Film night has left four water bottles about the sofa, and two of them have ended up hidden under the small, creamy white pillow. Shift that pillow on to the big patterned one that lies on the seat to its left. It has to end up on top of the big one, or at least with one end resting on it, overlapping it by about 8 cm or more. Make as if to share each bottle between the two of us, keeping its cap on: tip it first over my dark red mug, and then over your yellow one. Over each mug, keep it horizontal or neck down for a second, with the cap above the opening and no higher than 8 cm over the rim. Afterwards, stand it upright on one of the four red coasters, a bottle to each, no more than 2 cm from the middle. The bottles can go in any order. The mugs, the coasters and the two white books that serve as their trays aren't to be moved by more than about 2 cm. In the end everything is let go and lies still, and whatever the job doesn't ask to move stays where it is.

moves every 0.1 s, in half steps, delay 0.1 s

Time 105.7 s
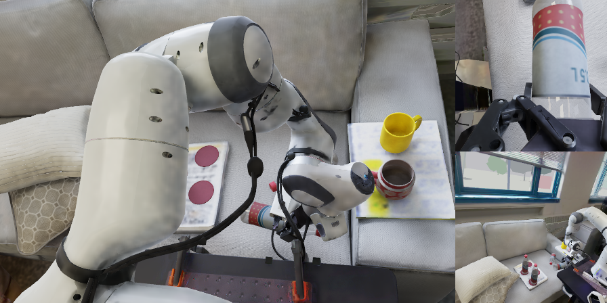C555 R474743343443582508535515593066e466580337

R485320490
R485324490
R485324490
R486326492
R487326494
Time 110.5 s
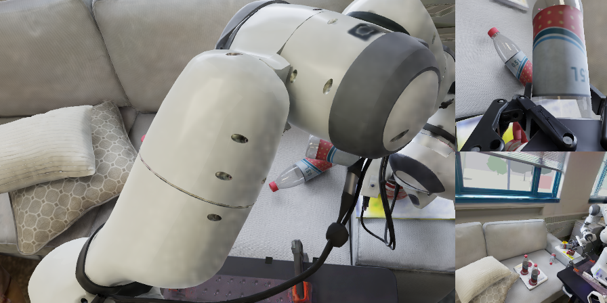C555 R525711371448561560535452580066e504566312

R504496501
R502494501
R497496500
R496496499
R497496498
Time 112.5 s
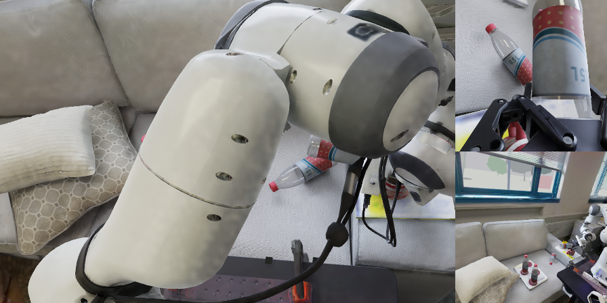C555 R527711373451564559533450580066e503566313

R515490568489502468490
R515492574492502481490
R523498574496504492490
R536502577498506499490
R537508560500506500490
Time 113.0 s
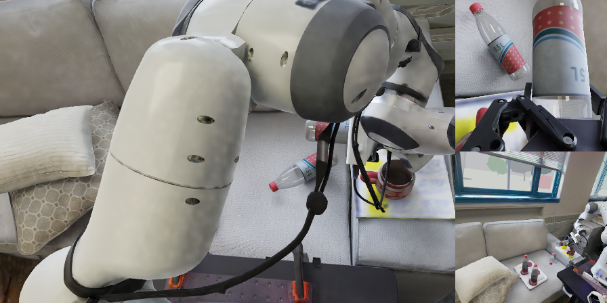C555 R528708387461574555524450583066e495562319

R532518559501504508490
R528526555502502517490
R522528556505502522490
R522528553507502523490
R522528540505502519490
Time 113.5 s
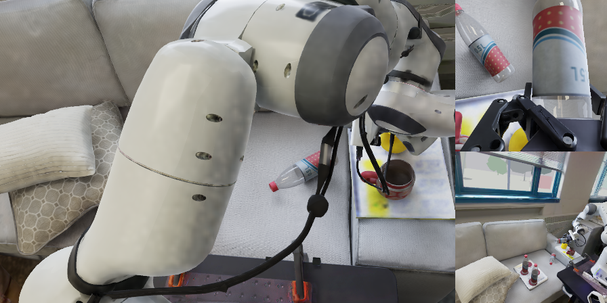C555 R531706396458570557528450582066e496566320

R521526535505500517490
R517522534505500517490
R515520535505500517490
R514520534505500517490
R513520531505502517490
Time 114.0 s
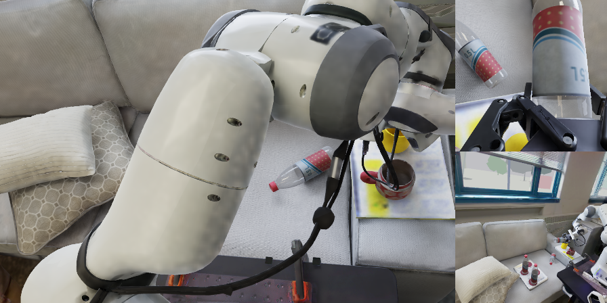C555 R533707401453566559532450581066e498572320

R513520531505502517490
R511520524504500514490
R511518519503500510490
R509518515501500508490
R507516511501500508490
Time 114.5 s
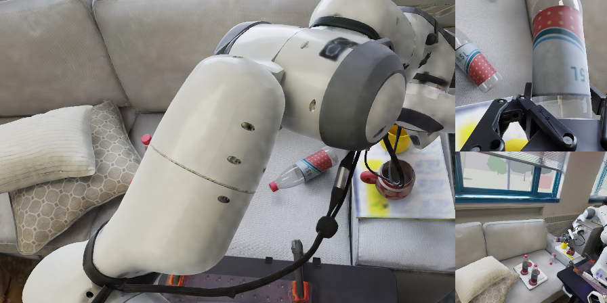C555 R534707404450562560534450580066e500577320

R505516509501500508490
R504516508502500507490
R507514508
R507510508
R507502508
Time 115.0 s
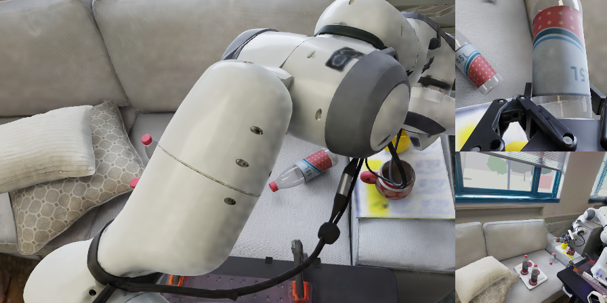C555 R534709404448561560536451580066e502580319

R502498507
R501494506
R499496502
R497498498
R497498495
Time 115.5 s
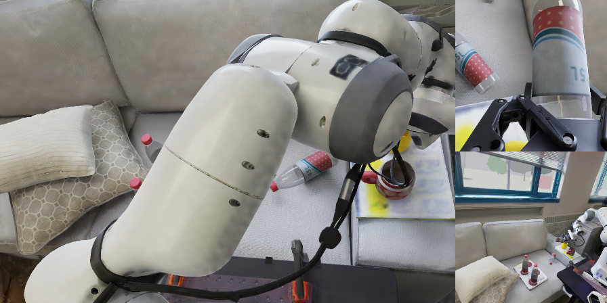C555 R535709405448560561536450579066e502582319

R497500495
R497500495
R497500495
R497500495
R497500495
R497498495
R497498498
R498496499
R500496500
R500496500
R497496500e496492502
R492498504501496496490e493494505
R483500509503490493490e491496508
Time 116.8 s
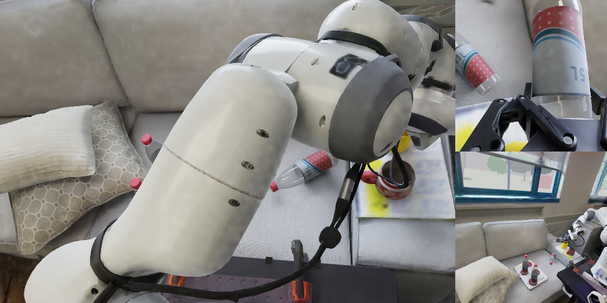C555 R534709405448560561536451579066e502581319

R472504513507484488490e487498510
R459508519512478484490e483502515
R448510523516472480490e481504518
R438514527522466476490e477506520
R429516531524460473490e475508521
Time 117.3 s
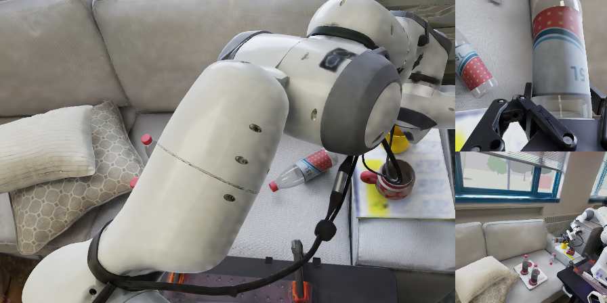C555 R528709408445560558523444580066e499581321

R421518534528456471490e471510523
R413520538532452469490e470514525
R405522539535448466490e467516525
R398526538537444466490e464520525
R393530538540442466490e462522526
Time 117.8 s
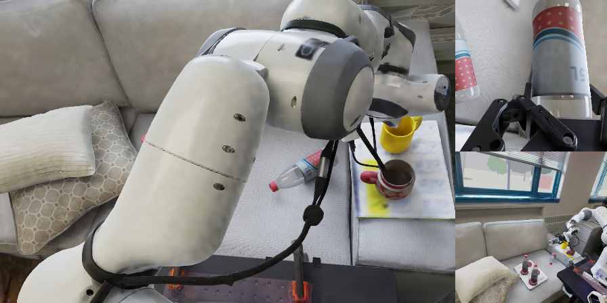C555 R511710415439560552490429570066e493581326

R389534537544440464490e460526527
R384536536547438463490e458528527
R381538533550436463490e455528528
R378538531552434464490e453530527
R376538527553434466490e452530525
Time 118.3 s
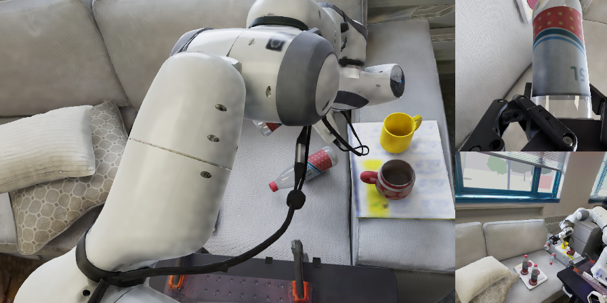C555 R487712420432560542453420538066e484582331

R375536525556432468490e450532524
R376536524558432469490e451532523
R376536521559432471490e450534521
R378538518561434472490e451534520
R379538516561434475490e451536517
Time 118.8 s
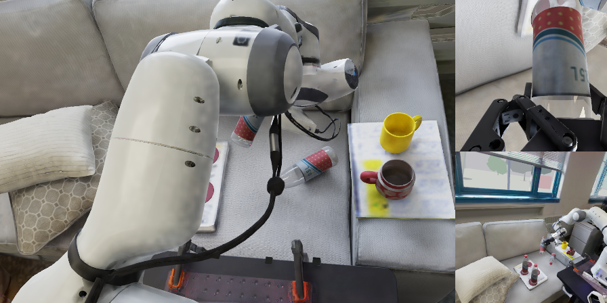C555 R461715423426560531434426486066e474584335

R382538513560436476490e452536515
R386536511559436478490e453538514
R392536511559440481490e454538512
R396534509559442483490e456538511
R401534508557444487490e457538509
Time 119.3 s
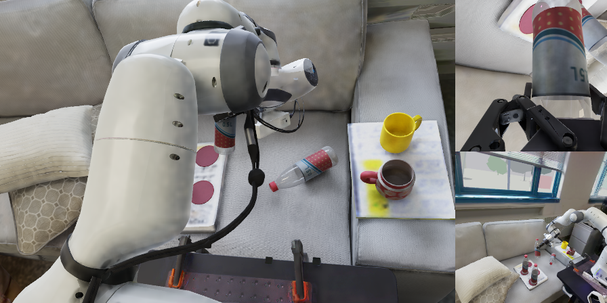C555 R436718422422560520443447437066e464585338

R408534506554448487490e458538508
R414534505550452489490e462538506
R422532504547456492490e465536505
R429530505545460492490e471536505
R441530507541464494490e475536503
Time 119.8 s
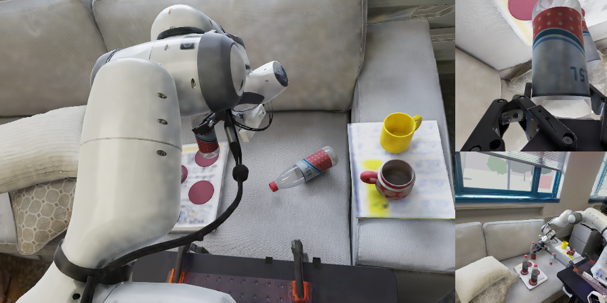C555 R417720419420559512466472410066e455587339

R450528508535470495490e480534502
R461526510531476497490e486534502
R472524513525482497490e489532501
R485524516520488498490e494532501
R495522519514494498490e500530500
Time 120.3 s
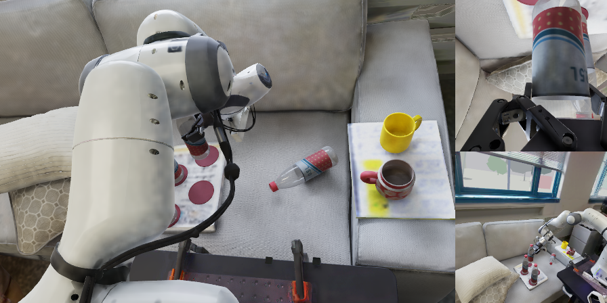C555 R407721416420559507482487402066e451587340

R501522521511496499490
R504522521508498499490
R504522521508500499490
R504522521508500499490
R503520518507500501490
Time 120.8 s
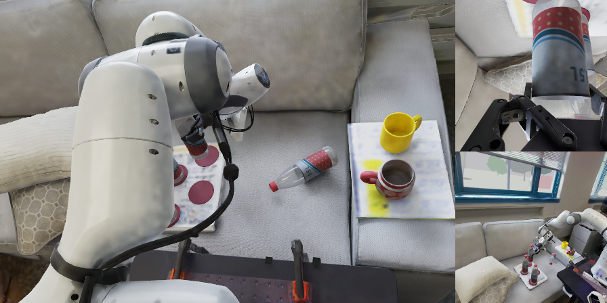C555 R407722417420559507484490402066e450588340

R502512517
R502504514
R501498511
R502494507
R502494501
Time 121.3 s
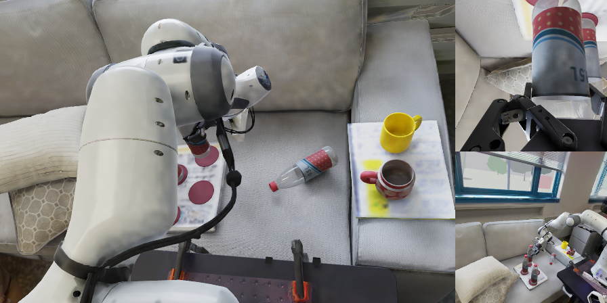C555 R407724419420559509484493401066e451592340

R500496497
R498496493
R498498493
R498498493
R501498493
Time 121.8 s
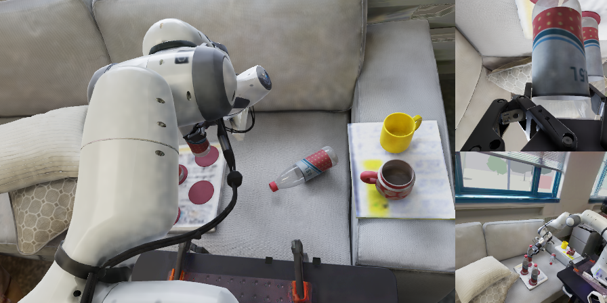C555 R407724420419558509484493402066e451592340

R501498493
R501498493
R501498493
R501498496
R501496496
R501496498
R501494498
R500494500
R500512500
R501528498
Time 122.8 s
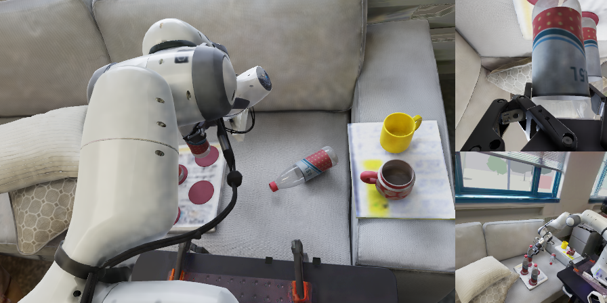C555 R407724419419559509484493402066e451592340

R501542498
R500550500
R501552506
R501548511
R502544517
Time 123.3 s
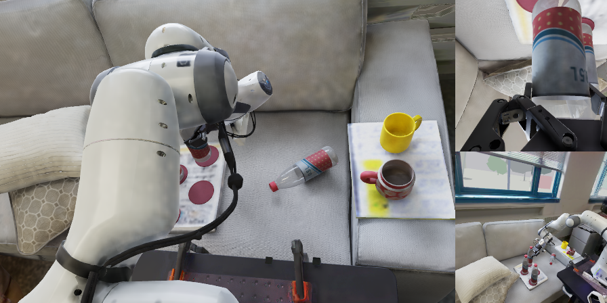C555 R407728417419559508485492402066e451594340

R501540518
R501534518
R502534517
R502536517
R500532516
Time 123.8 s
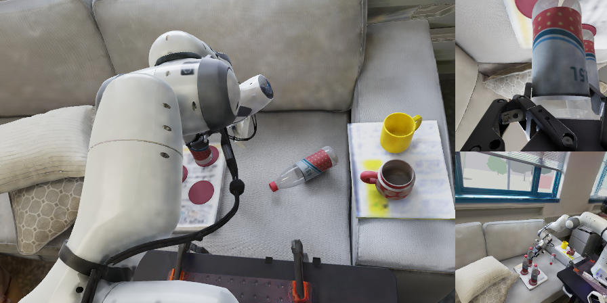C555 R407731417419559508485492402066e451598340

R502528514
R502524514
R502520514
R502520514
R502520514
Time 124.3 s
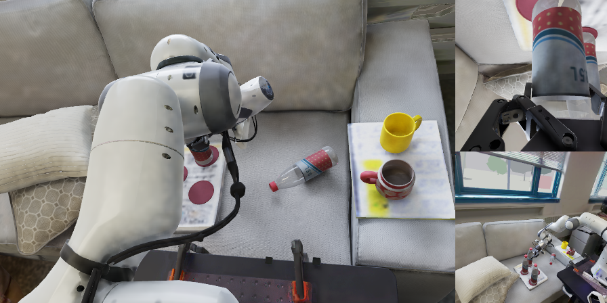C555 R407733417419559508485492401066e451600339

R500518513
R500512513
R500504513
R501500511
R502500507
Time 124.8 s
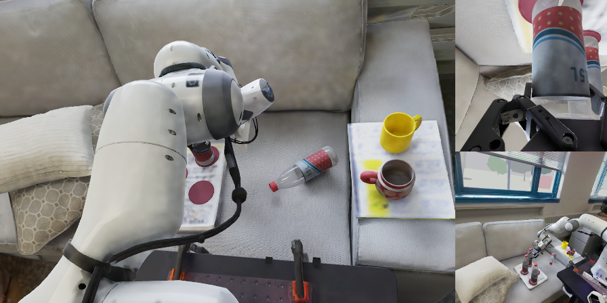C555 R407735418419558509485493401066e451603339

hold
hold
hold
hold
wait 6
R502498497498500499518
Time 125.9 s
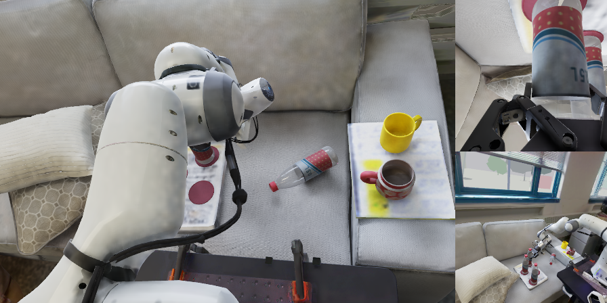C555 R407735419419558509484493401066e451604339

R502498497498500499518
R502496497498500499518
R502496497498500499518
R522480495500500500510
R540462491
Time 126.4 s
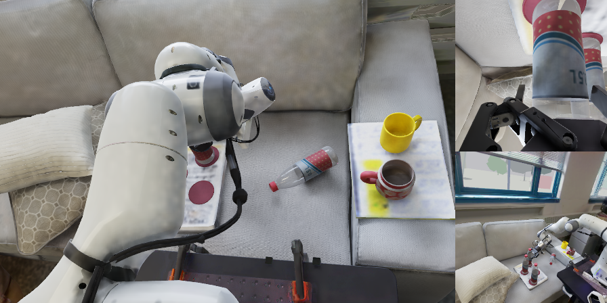C555 R408736419420559509484493402083e451603339

R567432487
R585404481
R576382476
R558370472
R527398470
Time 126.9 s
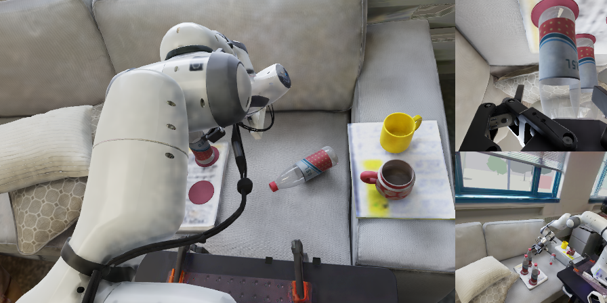C555 R422725421421560510482493402085e456595339

R499434469
R485466468500494503500
R481486469500494503500
R480494474502494501500
R482492481503494502500
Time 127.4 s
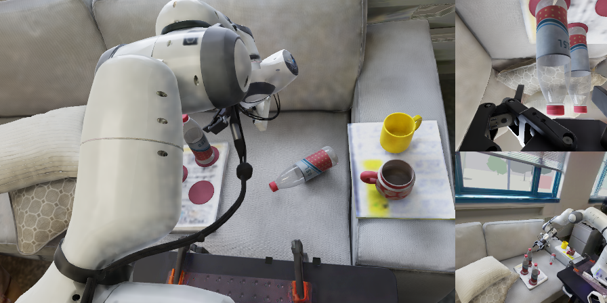C555 R426716419421560510482492402085e458584339

R486490486
R489488494
R496490499
R499494502
hold
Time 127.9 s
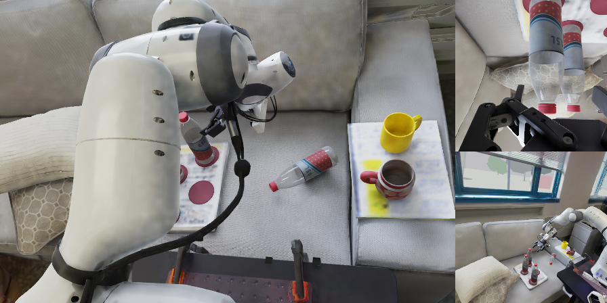C555 R423715417420559508485493401085e457582339

hold
R500504503
R502504504
R502502504
R502502504
R502502504
R502502504
R502502504
R504506508497506500500e502504501
R514512521494518498500e502506501
R532522536487538494500e502506501
R558538552476562491500e502508501
R583552556468584489500e502508501
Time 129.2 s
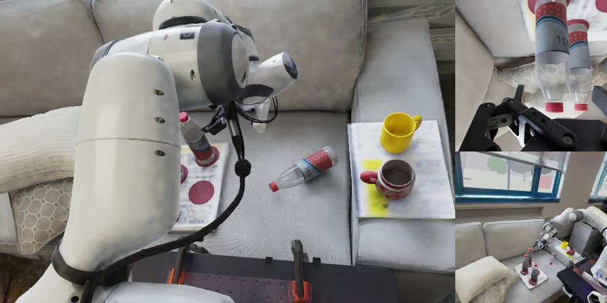C555 R426715420421560515475491404085e458582339

R610562552458602489500e502510501
R634570538451618491500e502510501
R654574513444630496500e502510501
R667576480442642499500e502510501
R673576444439648503500e502510501
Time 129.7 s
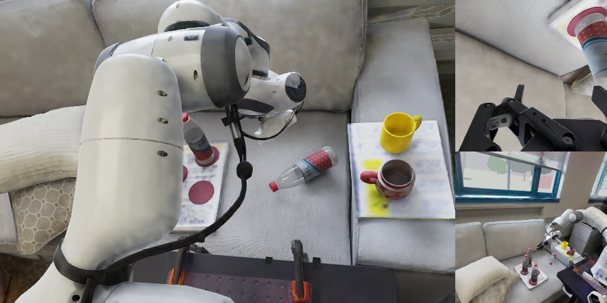C555 R450726428447572545420474446085e459584339

R667574406438652504500e502508501
R651566375441650507500e502508501
R627554353445646508500e502508501
R602542341451636507500e502506501
R578532342455624505500e502506501
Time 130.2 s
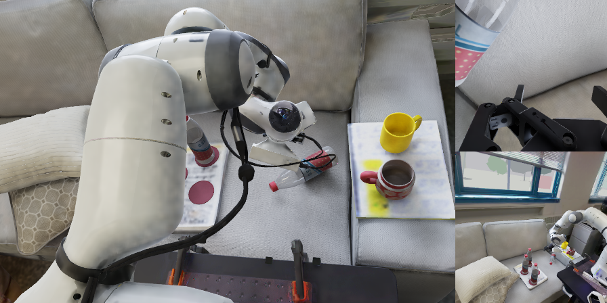C555 R480739409491589544414471542085e459585339

R554520356461606504500e500506500
R534512384470586502500e500506500
R518504420480560502500e500504500
R511500455489538501500e500502500
R506498479494522501500
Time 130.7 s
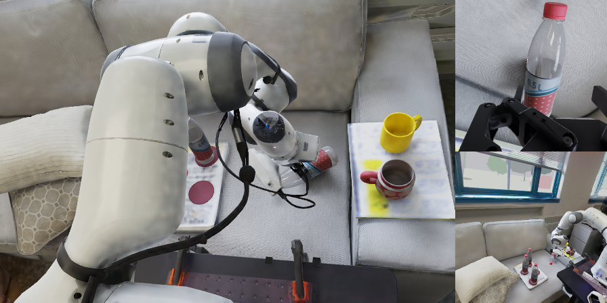C555 R488743386509597524451483586085e460586339

R505498491496512499500
R502498494497508498500
R504498495497506498500
R502498497498506499500e500502500
hold
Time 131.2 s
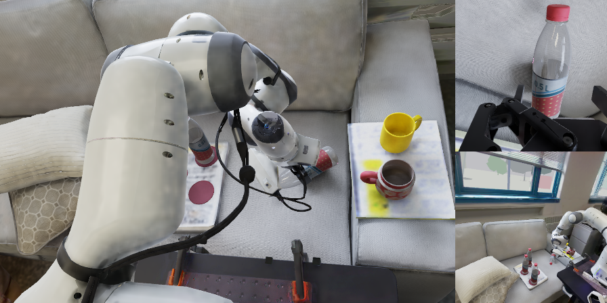C555 R489743384510597522456484589085e460586339

hold
hold
R501498506
R501498506
R501498506
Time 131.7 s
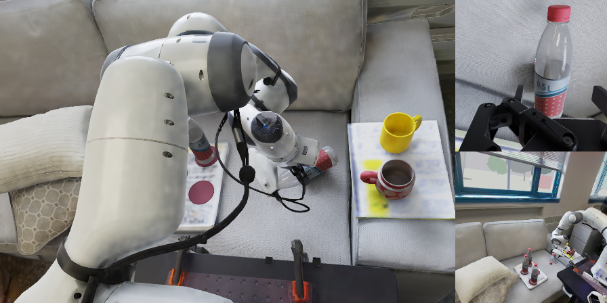C555 R489743383510597522458485590085e460586339

hold
hold
hold
hold
hold
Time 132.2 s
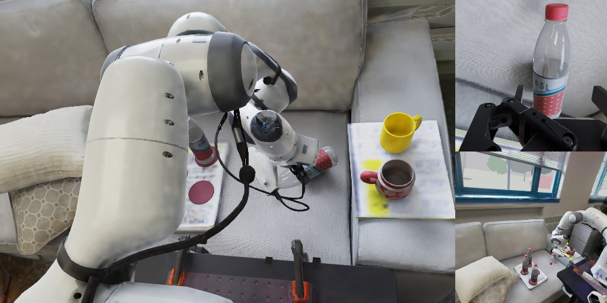C555 R489743384511597522458484589085e459586339

R502530504505500497500
R503560512512500494500
R504564514512498494500
R506576518509496495500
R509574520507498498500
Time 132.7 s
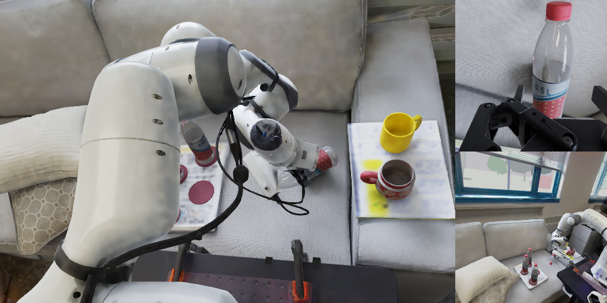C555 R489748384512596525458482589085e455590340

R514568527506500499500
R520560526506502499500
R520552523504504501500
R519540518
R517534514
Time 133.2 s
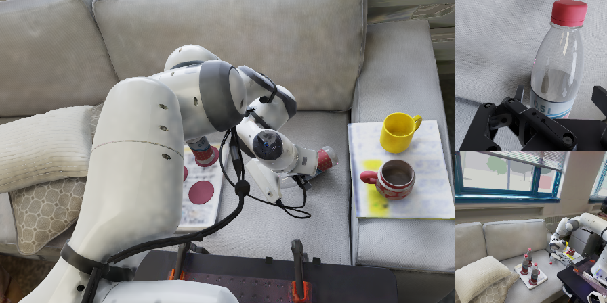C555 R489758387513595528455481587085e453601339

R512530510
R511528509
R509528507
R508528506
R508528506
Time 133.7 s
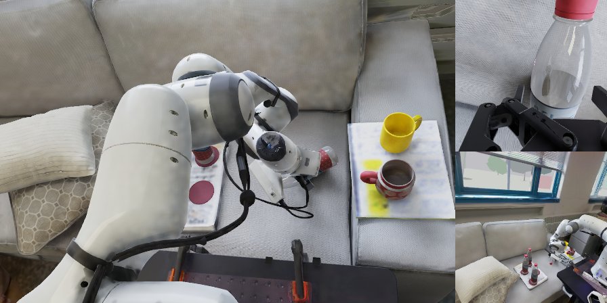C555 R490762389513595528455480587085e455606338

R507522503
R507518503
R506512502
R506510502
R504508501
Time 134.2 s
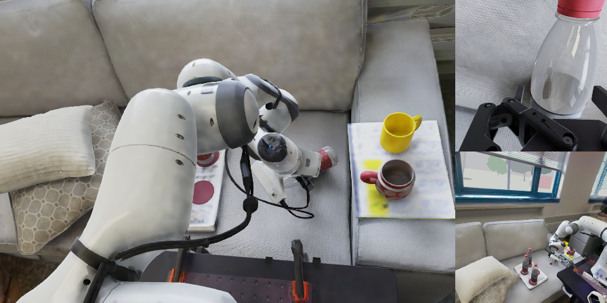C555 R491764390513595528456480587085e456609337

R506508499
R504506498
R502506497
hold
hold
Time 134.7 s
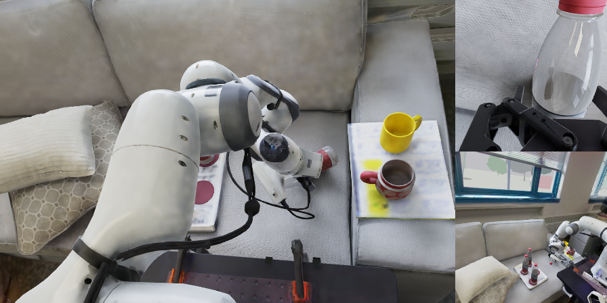C555 R491765390513595528457480588085e457610337

hold
hold
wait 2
R500498500501500498460
R500496500501500498460
R500496500500500500460
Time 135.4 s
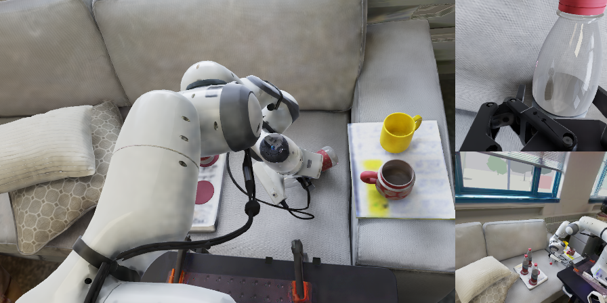C555 R491765390513595528458480588077e457611337

R500494500500500500460
R500478500500500500460
R500460500500500500460
R500420500500500500460
R500380497
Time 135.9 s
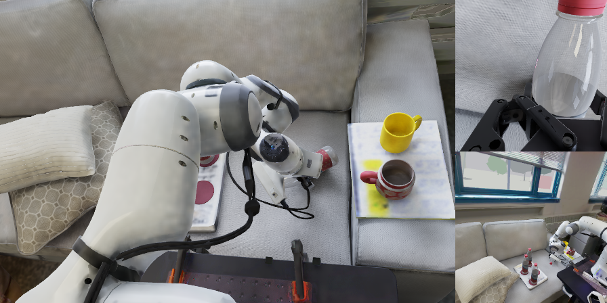C555 R491764390513595528458480588066e457609337

R498346499
R495328496
R493320489
R492320481
R489324476
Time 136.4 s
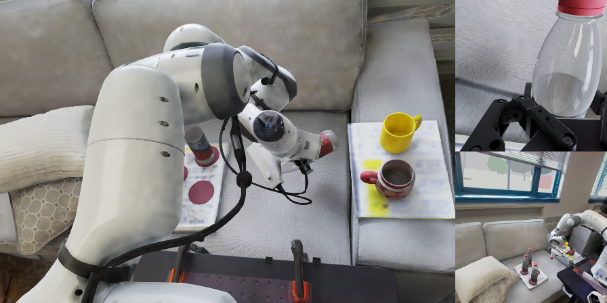C555 R493743393514595528459480589066e456590339

R486326476
R483328476500494503490
R486328479500494503490
R491336480500492503490
R492344481502492504490
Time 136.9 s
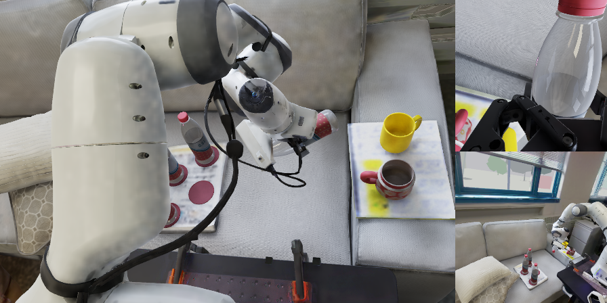C555 R492717392515595527460481590066e458567335

R495386483502492504490
R498424483502492504490
R498458483500492503490
R494478485499492502490
R494484488500492500490
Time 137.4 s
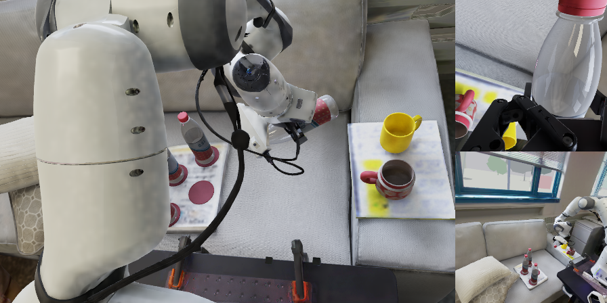C555 R492702391514595528460480590066e463554329

R495482493500492500490
R497480498501494498490
R500480500
R502486501
R502492501
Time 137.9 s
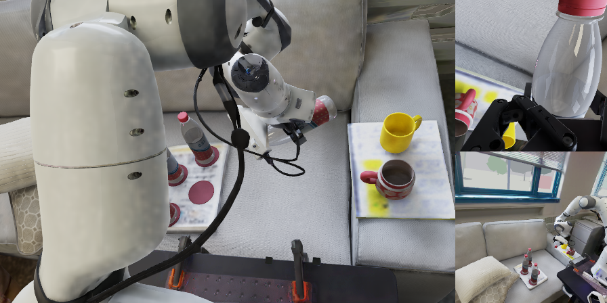C555 R491700389513595527457480588066e463552328

hold
R502506501
R502508501
R502506504
R502506504
